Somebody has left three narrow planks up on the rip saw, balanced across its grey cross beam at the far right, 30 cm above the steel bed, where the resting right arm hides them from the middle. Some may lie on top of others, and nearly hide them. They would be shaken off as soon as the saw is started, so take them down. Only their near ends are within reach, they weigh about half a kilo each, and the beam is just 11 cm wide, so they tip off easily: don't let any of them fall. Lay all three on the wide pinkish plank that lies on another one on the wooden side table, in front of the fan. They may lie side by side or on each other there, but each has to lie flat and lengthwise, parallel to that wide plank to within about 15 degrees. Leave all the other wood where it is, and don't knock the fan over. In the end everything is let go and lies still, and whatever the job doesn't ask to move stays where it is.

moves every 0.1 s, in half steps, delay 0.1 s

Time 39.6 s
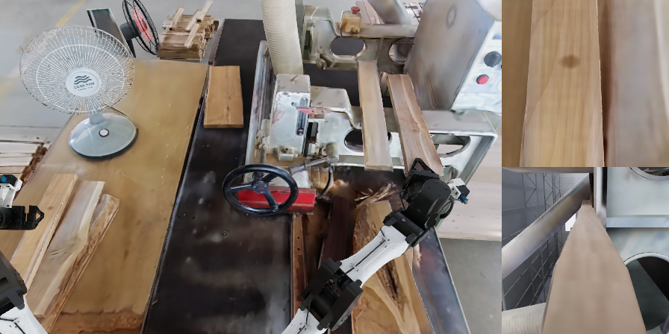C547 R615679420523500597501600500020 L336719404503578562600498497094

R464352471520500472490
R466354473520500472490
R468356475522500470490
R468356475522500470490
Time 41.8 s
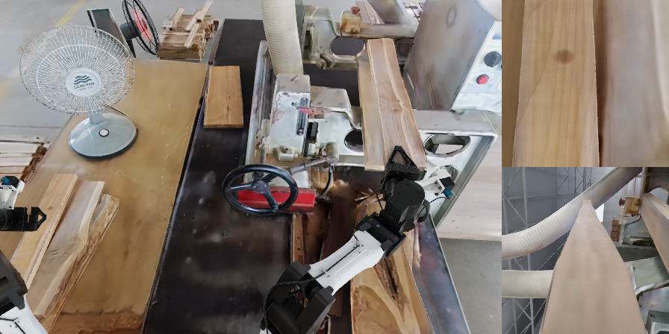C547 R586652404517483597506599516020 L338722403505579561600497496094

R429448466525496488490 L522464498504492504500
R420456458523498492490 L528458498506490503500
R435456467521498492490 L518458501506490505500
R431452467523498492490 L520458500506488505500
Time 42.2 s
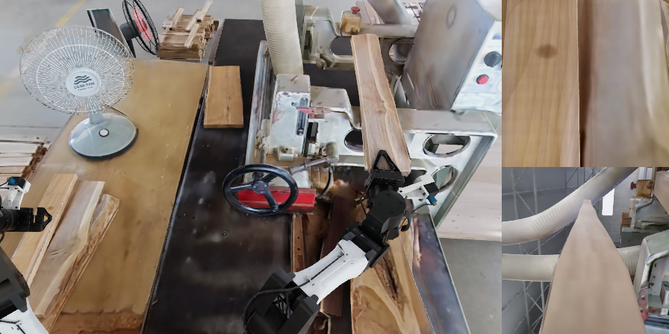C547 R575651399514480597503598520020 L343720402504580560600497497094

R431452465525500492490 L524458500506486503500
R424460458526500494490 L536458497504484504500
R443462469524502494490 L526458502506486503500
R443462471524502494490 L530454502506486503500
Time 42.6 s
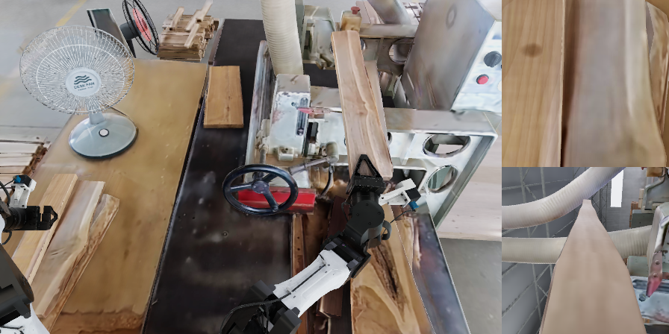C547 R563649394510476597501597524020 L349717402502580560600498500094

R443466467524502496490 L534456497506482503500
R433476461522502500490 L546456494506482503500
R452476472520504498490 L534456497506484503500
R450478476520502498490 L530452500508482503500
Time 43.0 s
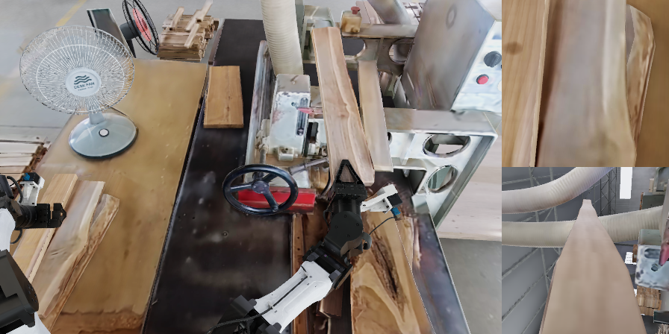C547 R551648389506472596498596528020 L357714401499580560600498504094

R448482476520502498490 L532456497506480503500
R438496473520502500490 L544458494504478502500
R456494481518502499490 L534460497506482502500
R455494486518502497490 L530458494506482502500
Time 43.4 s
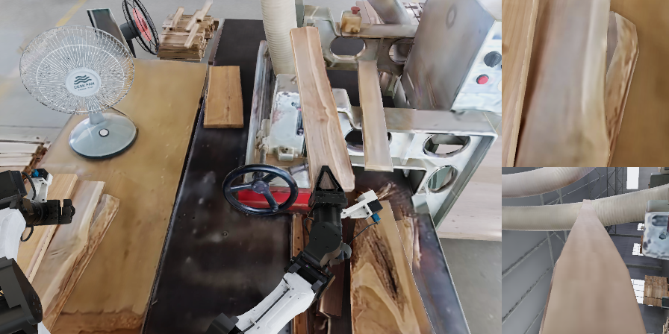C547 R539649385502470595495595530020 L365710401495579561600499508094

R453498486518500497490 L531464487504480502500
R438508483516498497490 L543464486502478502500
R453502488516500497490 L537466489502482500500
R451500488516500497490 L535466487502480500500
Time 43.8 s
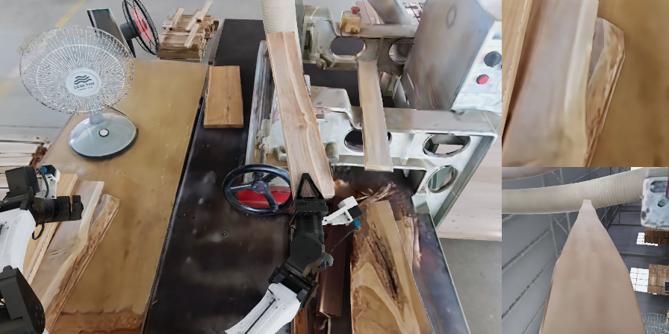C547 R528653383496469595493595531020 L373706400492579561599500513094

R451500486518500497490 L533468485502478500500
R440506483518500497490 L541464485502478500500
R455500490516502497490 L533464487504482500500
R455502490516502495490 L531464485502480500500
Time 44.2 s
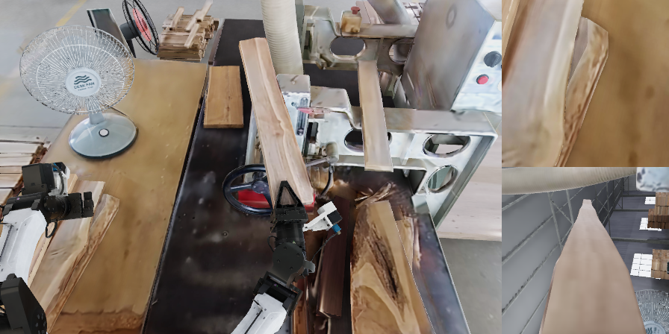C547 R516657381489468594490594531020 L381703399490579560599499517094

R455506490514504495490 L531462485502476502500
R449518486514504495490 L541456487504476502500
R463510491512504495490 L531452491506480502500
R465516493509504493490 L525444490510478501500
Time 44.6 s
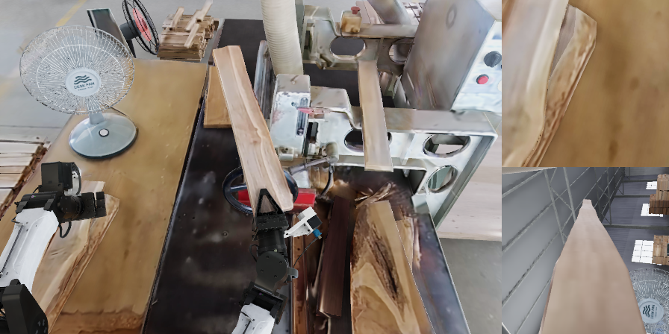C547 R507661379484468593489594531020 L388703398488581557598500521094

R465520493507506493490 L527442490508476503500
R453532492505506494490 L537442489508476503500
R463522495505506494490 L529448492508480501500
R466528499502506494490 L523452490508478501500
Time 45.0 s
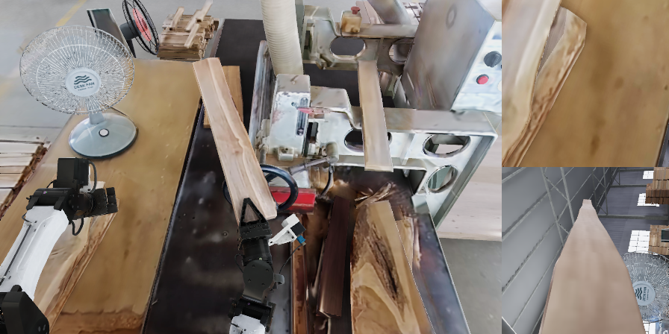C547 R496667376478470593489595529020 L397697397484580557597500526094

R468536501498508494490 L525456486506476502500
R462550499494508495490 L535452487506474503500
R472544502496508494490 L529458492506478502500
R470546504493506493490 L523466492504476502500
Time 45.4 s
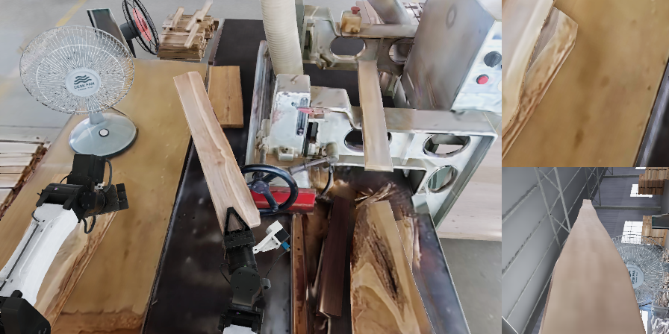C547 R487674374474475593490597524020 L405692396481579558595500531094

R466546503493506493490 L524476494500476502500
R456548500495506492490 L532478493500474504500
R466534499499504492490 L528480496502480504500
R464532499499504492490 L524484496502478504500
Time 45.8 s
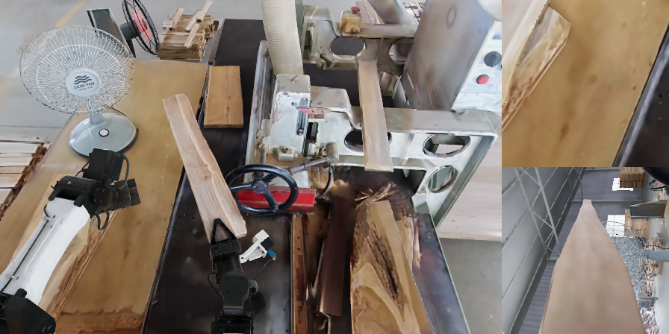C547 R478684373471483594492599515020 L412689396478579557593500536094

R462532499499504492490 L524486500502476504500
R452534498499504492490 L533484505502474504500
R464524499503502494490 L526488502502478504500
R458522497503500494490 L518492501502478504500
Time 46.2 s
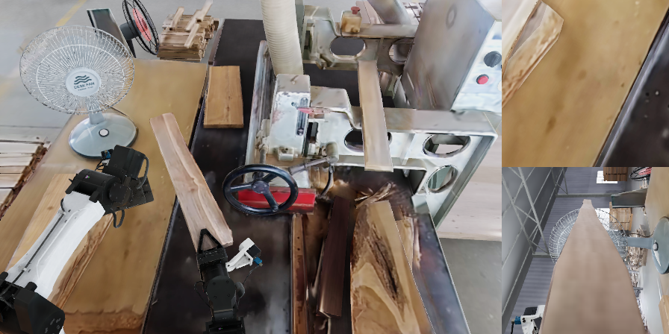C547 R470692371467490594495600508020 L420689396475580555591500541094

R452522496503498494490 L516496501502476504500
R443518493504498496490 L523494506504478504500
R455506494508496497490 L519496507502482504500
R461494493512496499490 L508498505502482506500
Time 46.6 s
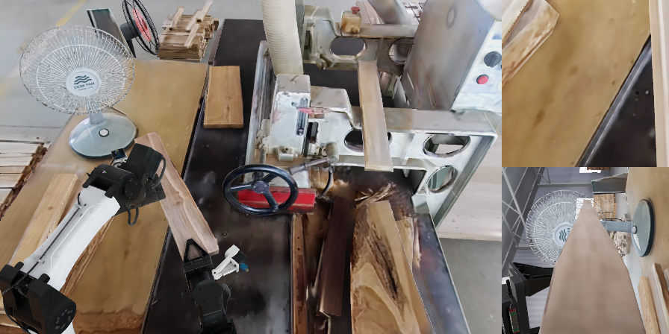C547 R460700368461499592499600501020 L426689397472580553589500546094

R468484497514498501490 L502494504504482506500
R470478496516500503490 L504494506504484506500
R470472496518498505490 L504494504504486506500
R474468496519498507490 L500494506504488506500
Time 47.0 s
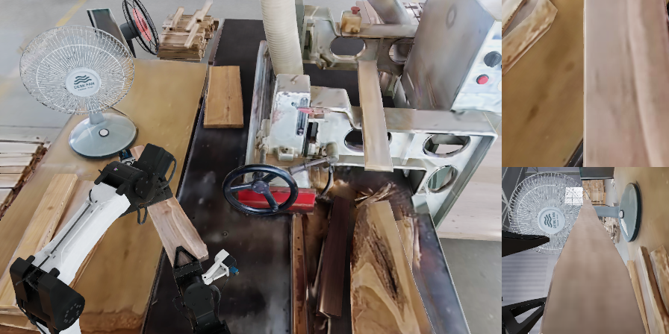C547 R455703366458502591501600498020 L429690398470580552587500549094

R480466500521498506490 L496494504504488506500
R484464501521500506490 L496492504504488506500
R484464501521500506490 L498492504504488506500
R484466499519498507490 L500494504502490506500
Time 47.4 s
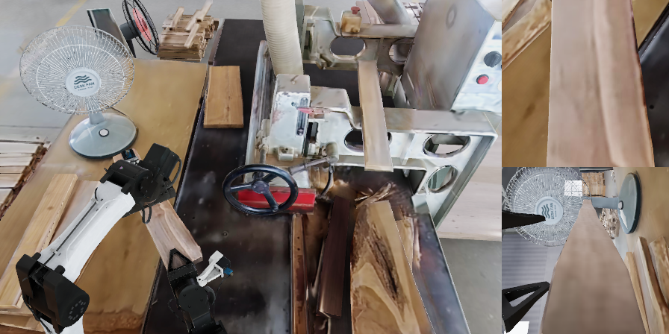C547 R452704366456502590501600498020 L430690398469580552586500551094

R482466497519498507490 L500496504502490506500
R484466499519498507490 L496496504503490508500
R488468501519500507490 L492494503503490508500
R494468504517500507490 L490492503505492508500
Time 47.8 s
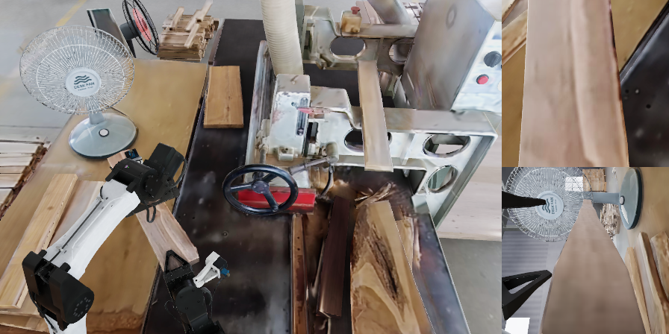C547 R450704365455502589501600499020 L432691399469580551585500552094

R496466504517502507490 L488490501504492506500
R496466504517502507490 L488490501504494506500
R498466506517502507490 L488490501504494506500
R498464504517500507490 L490492501504494506500
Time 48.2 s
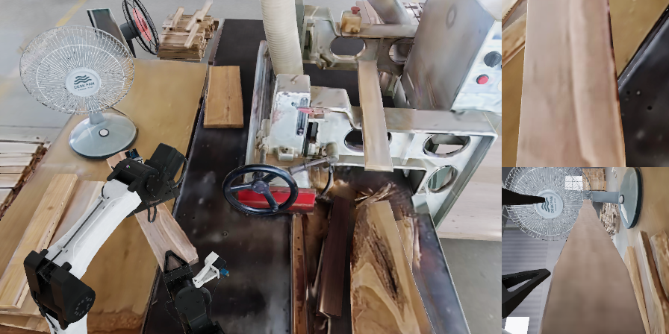C547 R450705365455502589502600498020 L431691399467579551585501553094

R498462502517500509490 L492492501502496504500
R500456500519500509490 L496496500
R500456500517500509490
R500462498515500509490
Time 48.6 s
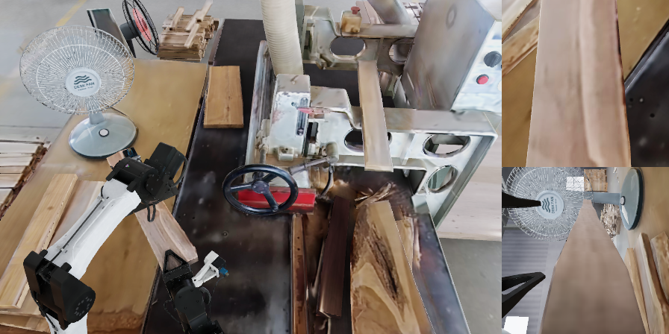C547 R450703365455499589501600501020 L430689399465578552584501555094

R500472498511500507490 L502504500
R500476500508500505490 L502504502
R500480500506500505490
R500482500506500503490
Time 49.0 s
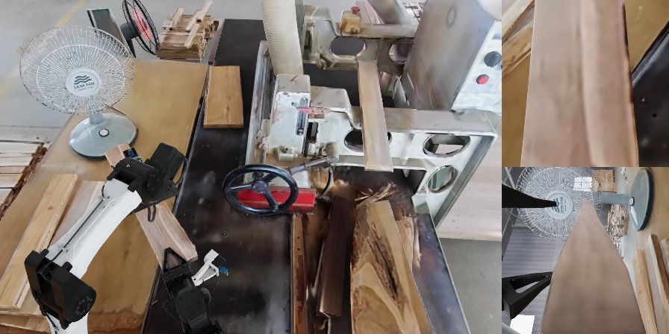C547 R450702365455497589500600503020 L430690399464578551584502555094

R500482498506500503490
R500482500506500503490
R500482500506500503490
R500482500506500503490
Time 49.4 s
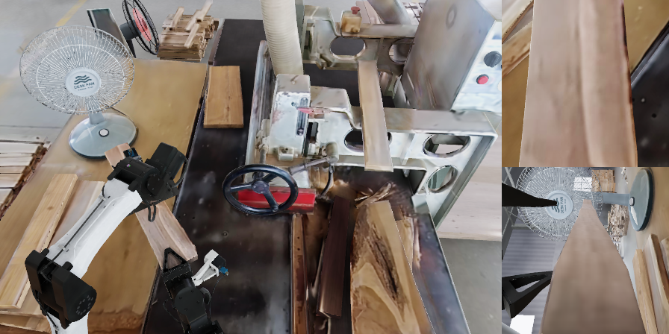C547 R450702365455497589500600503020 L430690399464578552584502555094

R500482500506500503490
R500482500506500503490 L498506504
R500482500506500505490 L495512510
R500482500506500505490 L491522517
R500484500506500503490 L492532523
R500484500506500503490 L488542525
R500484500506500503490 L486542525
R500484500506500503490 L488542525
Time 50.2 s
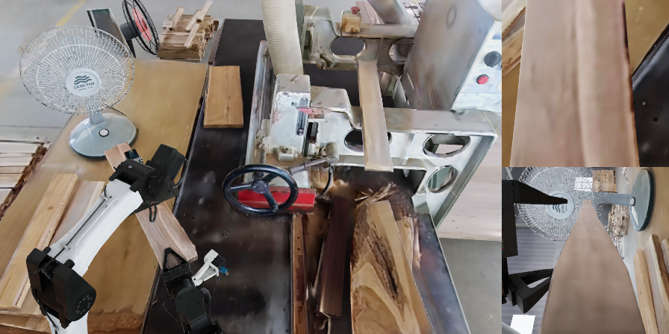C547 R450702365455497589500600504020 L429694402464578551583503555094

R500484500506500503490 L492534521
R500484500506500503490 L493526519
R500484498506500503490 L495522516
R500482498506500505490 L493522515
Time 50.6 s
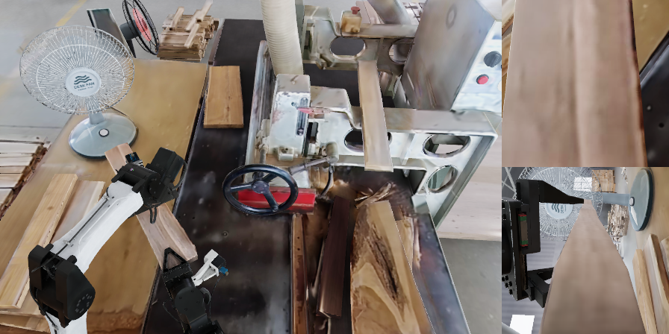C547 R450702365455497589500600503020 L428698404464578551583503555094

R500482498506500505490 L493522515
R502482498506500505490 L491524513
R502482500506500505490 L493518511
R502482500506500505490 L495514506
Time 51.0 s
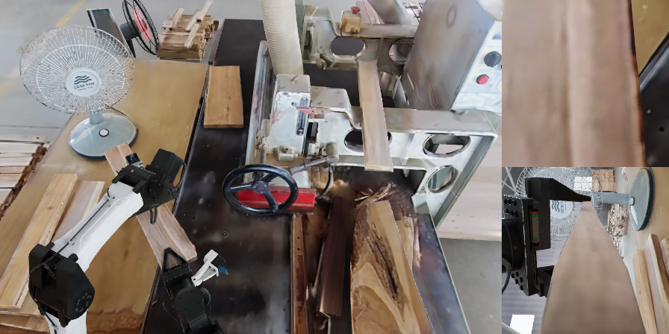C547 R450702365455497589500600503020 L427701405464578551583503555094

R502482500506500505490 L497510506
R502484500506500503490 L496510504
R502484500506500503490 L496510502
R502484500506500503490 L494510502
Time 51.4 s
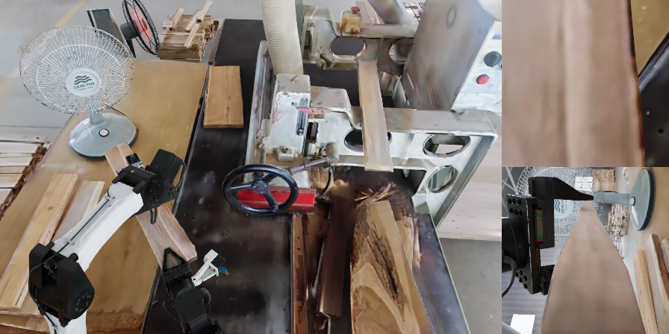C547 R450702365455497589500600504020 L427701406464578552584502555094

R502484500506500503490 L496508502
R502484500506500503490 L498502502
R500484498506500503490
R500484498506500503490
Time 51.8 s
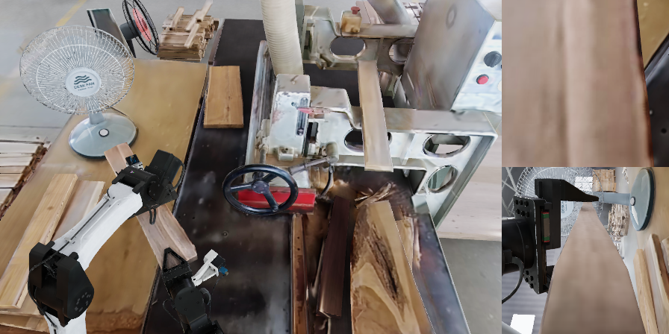C547 R450702365455497589500600504020 L427702406465578551584502554094

R500484498506500503490
R502484500506500503490 L498496498
R502484500506500503490 L498496498
R500484498506500503490 L498496498
R500484498506500503490 L498496498
R500484498506500503490 L498496498
R502484500506500503490 L498496498
R502484500506500503490 L498496498
R502484500506500503490 L500496498
R500484498506500503490 L500496498
R500484498506500503490 L500496498
R500484498506500503490 L500496498
R502484500506500503490
R502484500504500504490
R500484498504500504490
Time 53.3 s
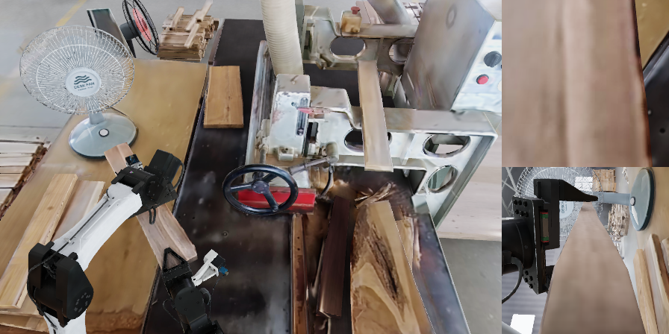C547 R450702365455497589500600504020 L427702406465578552584502554094

R500484498506500503490
R500484498504500504490
R502484500504500504490 L500502500500498500467
R502484500504500504490 L500500500500498500467
R500484498504498504490 L502500502500500500482
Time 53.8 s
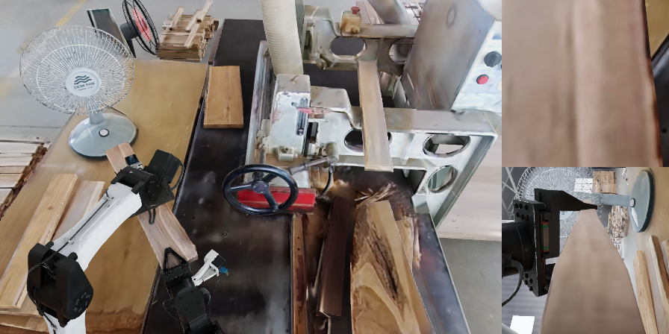C547 R450702365456497590500600504020 L426702406465578551584502554081

R498484498504498504490 L502500500500500500481
R498484496504498504490 L502500500500500500481
R498486498504498504490
R498486498504498504490
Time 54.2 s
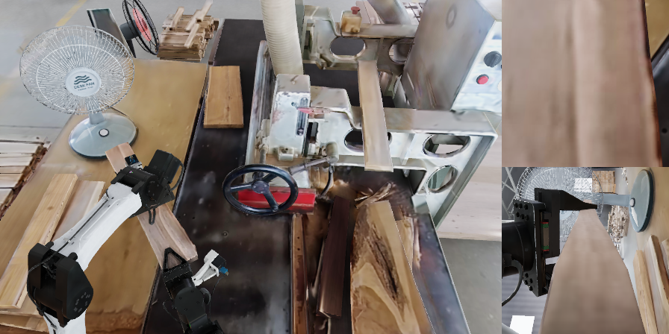C547 R450702365456497590500600504020 L426702406465578551584502555081

R498486500506498503490
R498486498506498503490
R498486498506498503490
R498486498506498503490
R498486498506498503490
R498486498506498503490
R498492498502500502540 L500478502
R500500500500500500540 L500456502
R502508500498502498540 L500458504
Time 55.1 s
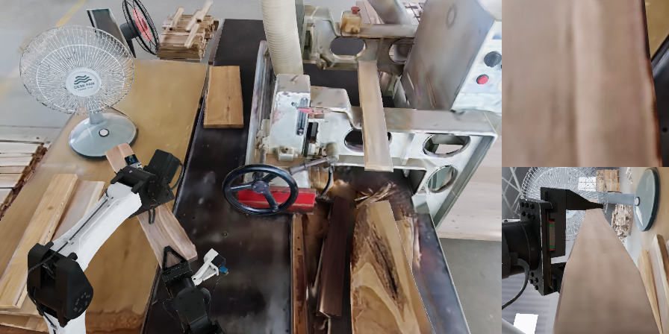C547 R449694365455487588495599512057 L426700405465579550584502554081

R504558504481504490537 L500472506
R517586509470508482532 L484500505502502502490
R533606515462512479514 L472512506502504502490
R558620521456518476500 L452518508504512502490
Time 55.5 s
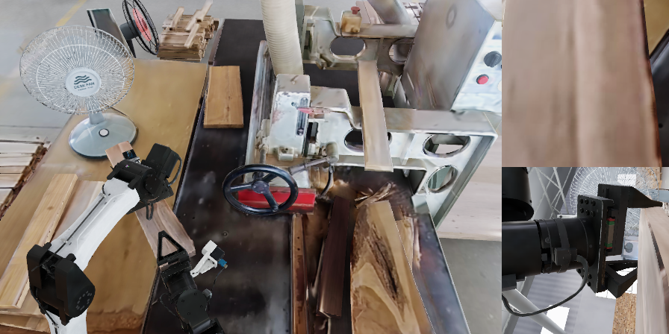C547 R449687364454478586490598520094 L427700405467581549584502553081

R588614525458526477500 L429512510506516503490
R596612526458532479500 L421496512511518507490
R598618526454532482500 L417486521515522509490
R564634523450524482500 L448476526519518509490
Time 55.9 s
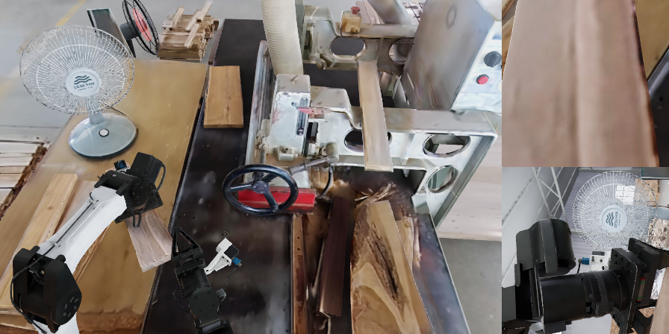C547 R463680365464472589491596527094 L415708402470584545587505549081

R532660525440514479500 L480462530522516502490
R504678526434506479500 L503448532526510498490
R500678526434504479500 L511444531526508496490
R500676524434506481500 L506446526524504498490
